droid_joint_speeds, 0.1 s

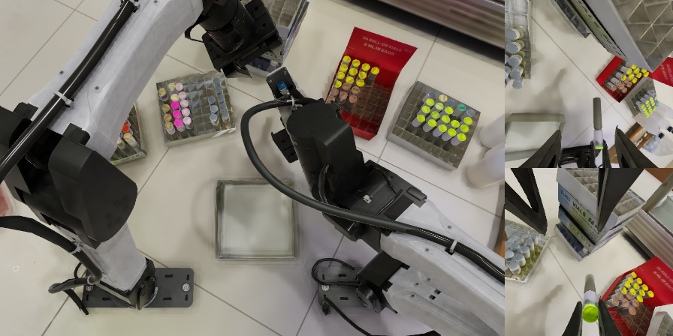R joints 41 56 33 -8 27 -9, 287 -68 189, 87 15 -46, 35 -86 37, 13. L joints -25 107 108 -75 19 -50, 345 -10 218, 11 -40 -91, 35 -84 41, 50. Camera 4 1 710, 31 1 -95, 0 -100 -1

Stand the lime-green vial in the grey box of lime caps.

[-0.53, 0.15, 0.33, -0.72, -0.38, 0.25, 0.92, 0.02, -0.01, 0.13, -0.14, 0.01, 0.02, 0.46]
